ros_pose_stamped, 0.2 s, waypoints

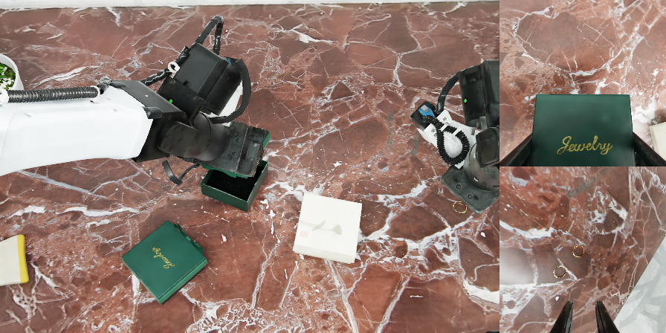R 277 -336 93, 39 -27 -88, 54 -70 46, 24. L 346 11 75, 45 -33 -83, -40 -90 14, 84. Camera -119 -12 727, 55 0 -83, -1 -100 0
right_pose: {position: {x: 0.2768, y: -0.3362, z: 0.0930}, orientation: {x: 0.912, y: 0.329, z: 0.144, w: 0.200}}
right_gripper: {position: 0.0238}
left_pose: {position: {x: 0.3460, y: 0.0109, z: 0.0750}, orientation: {x: 0.940, y: -0.178, z: 0.261, w: 0.126}}
left_gripper: {position: 0.0843}

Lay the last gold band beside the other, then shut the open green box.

right_gripper: {position: 0.0244}
left_pose: {position: {x: 0.3414, y: 0.0149, z: 0.0694}, orientation: {x: 0.943, y: -0.188, z: 0.245, w: 0.123}}
left_gripper: {position: 0.0823}
